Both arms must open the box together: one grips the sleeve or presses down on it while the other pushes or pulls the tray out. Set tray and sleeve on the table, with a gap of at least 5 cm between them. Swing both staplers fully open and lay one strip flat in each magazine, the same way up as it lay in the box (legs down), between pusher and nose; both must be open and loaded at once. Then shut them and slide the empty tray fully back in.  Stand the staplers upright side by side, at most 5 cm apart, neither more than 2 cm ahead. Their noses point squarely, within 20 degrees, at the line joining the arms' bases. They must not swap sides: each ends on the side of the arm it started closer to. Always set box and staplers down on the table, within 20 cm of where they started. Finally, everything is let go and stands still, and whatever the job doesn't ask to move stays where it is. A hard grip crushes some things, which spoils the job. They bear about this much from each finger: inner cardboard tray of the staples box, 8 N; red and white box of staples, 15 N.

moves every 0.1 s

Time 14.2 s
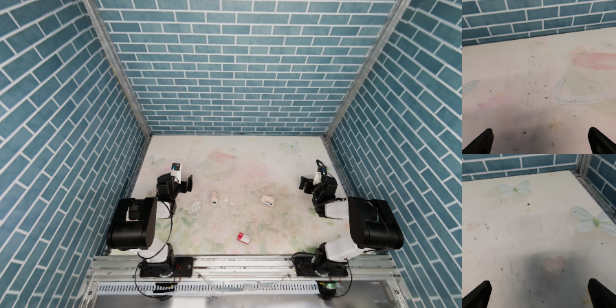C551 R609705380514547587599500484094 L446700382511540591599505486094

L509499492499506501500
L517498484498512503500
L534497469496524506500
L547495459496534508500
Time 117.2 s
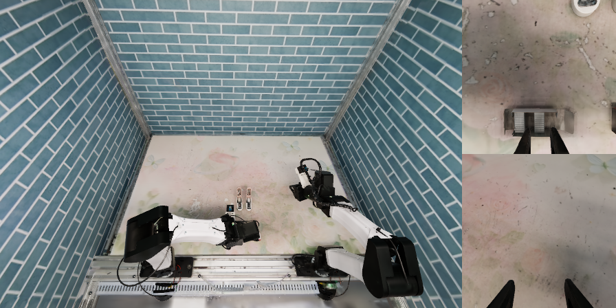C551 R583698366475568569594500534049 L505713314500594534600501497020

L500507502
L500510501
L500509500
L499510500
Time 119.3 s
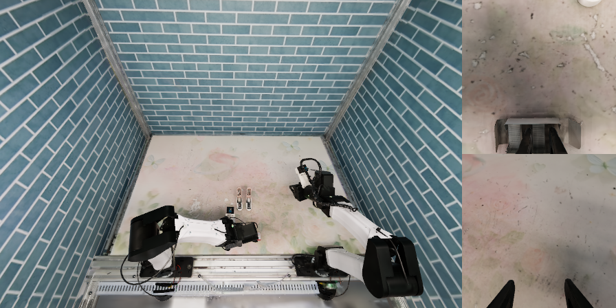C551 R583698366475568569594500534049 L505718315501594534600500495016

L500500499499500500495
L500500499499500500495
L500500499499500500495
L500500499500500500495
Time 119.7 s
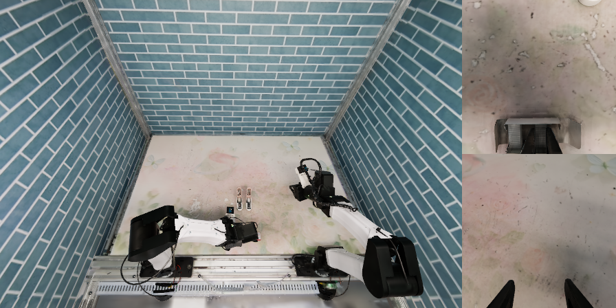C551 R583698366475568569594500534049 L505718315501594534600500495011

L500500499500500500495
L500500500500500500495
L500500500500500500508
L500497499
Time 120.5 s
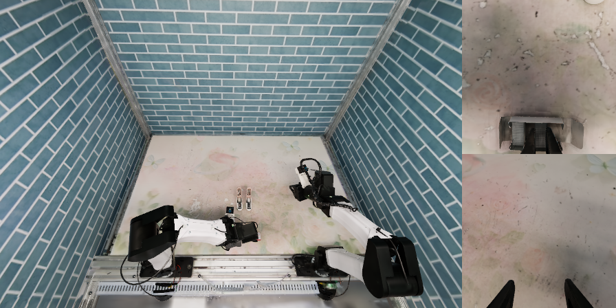C551 R583698366475568569594500534049 L504716315499594533600502495011

L525463524515500494500
L533466534520500492500
L533473539523500493500
L529482536521500495500
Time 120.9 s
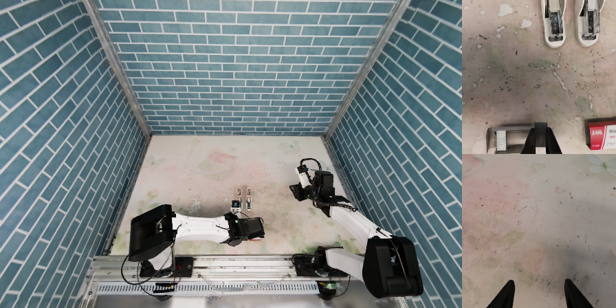C551 R583698366475568569594500534049 L512709321505589545600498495011

L530486540521499495500
L533484544522499493500
L533483542521499492500
L534483543520499492500
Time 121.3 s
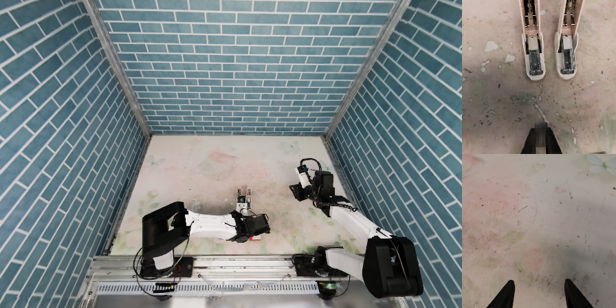C551 R583698366475568569594500534049 L519709331507581558600496494011

L534484542517500493500
L532485541515499493500
L525485532512499494500
L520486527510500495500
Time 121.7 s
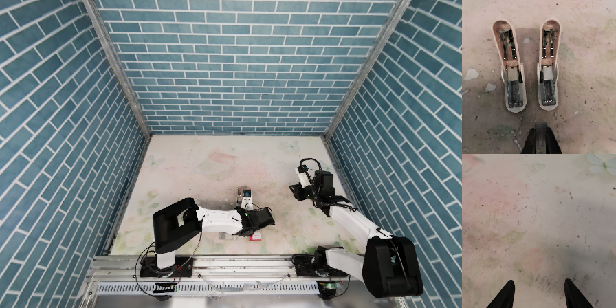C551 R583698366475568569594500534049 L525710339509576564600494494011

L518487525508500496500
L517488525507499496500
L516489523506499496500
L514489519506499497500
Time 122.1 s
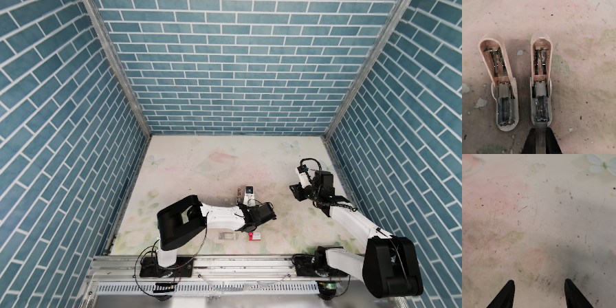C551 R583698366475568569594500535049 L528710345509575566600493493011

L512489515505500497500
L511490515505500496500
L509491515505499496500
L509492516505499496500
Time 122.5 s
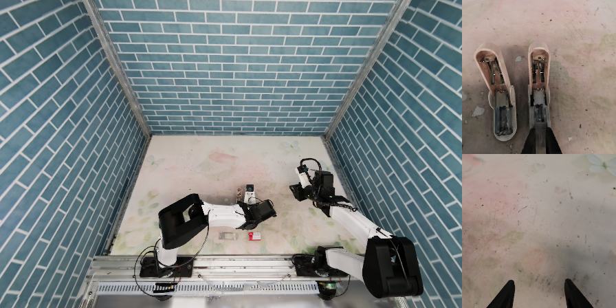C551 R583698366475568569594500535049 L528710347509574567600494493011

L510493515504499496500
L510492513504500496500
L511490511504500496500
L511489508504500495500
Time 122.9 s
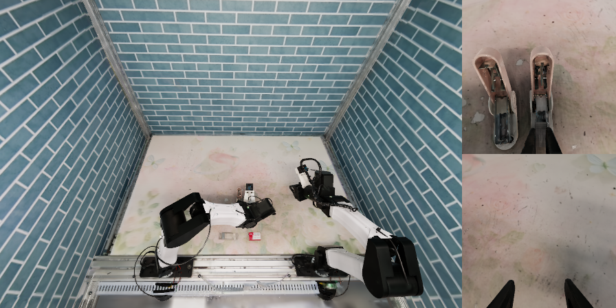C551 R583698366475568569594500535049 L528711349509574567600494493011

L511490507504500495500
L511490507504500495500
L510490507503500496500
L509491506503500497500
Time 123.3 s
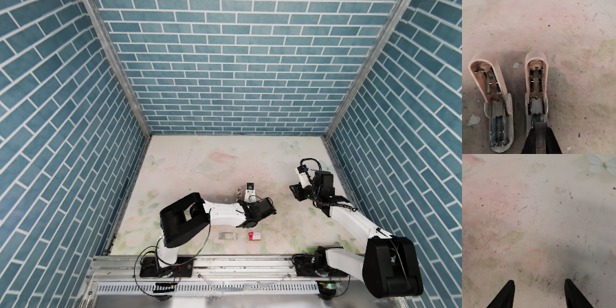C551 R583698366475568569594500535049 L529710349510573568599493493011

L506493505502499497500
L502497503
hold
hold
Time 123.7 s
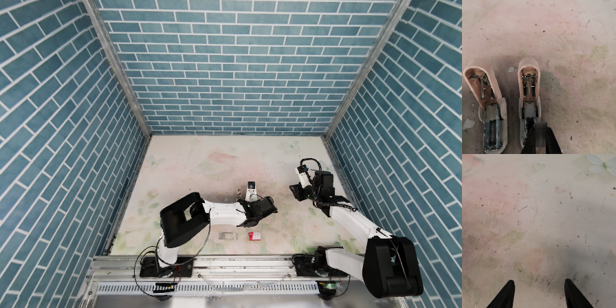C551 R583698366475568569594500535049 L531708350512572569599490493011

hold
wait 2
L499502502
L499504502501500500500
L498507503
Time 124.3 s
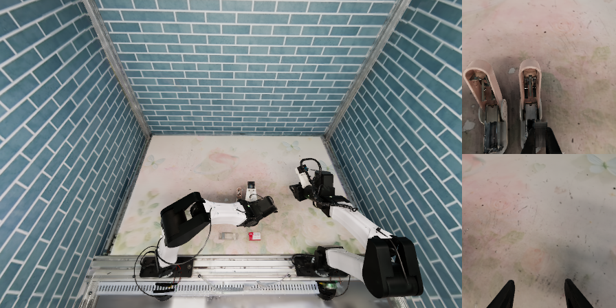C551 R583698366475568569594500535049 L531709351512571569599490493011

L498508503
L496511501
L495514499
L495513497499502503500
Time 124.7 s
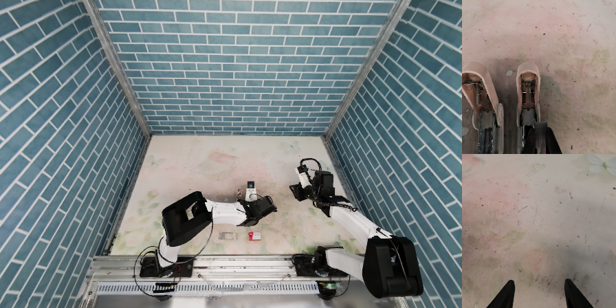C551 R583698366475568569594500535049 L532710352513570570599488494011

L495511497499502503500
L495509497499502503500
L494508497499502502500
L494508496499501503500
